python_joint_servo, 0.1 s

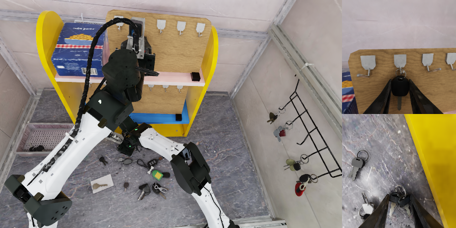R joints 41 140 110 -40 -11 -26, 393 83 14, 14 39 -91, 93 -36 0, 43. L joints -41 118 136 -9 -34 7, 486 6 539, 98 -11 14, -11 -99 -2, 33. Camera 1 2 861, 57 -16 -81, -9 -99 14
right.servo_j([0.720, 2.436, 1.924, -0.696, -0.196, -0.452])
right.gripper.move(0.043)
left.servo_j([-0.716, 2.065, 2.378, -0.160, -0.597, 0.123])
left.gripper.move(0.033)

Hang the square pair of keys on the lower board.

right.servo_j([0.715, 2.435, 1.921, -0.700, -0.188, -0.451])
right.gripper.move(0.033)
left.servo_j([-0.719, 2.056, 2.346, -0.134, -0.596, 0.122])
left.gripper.move(0.027)
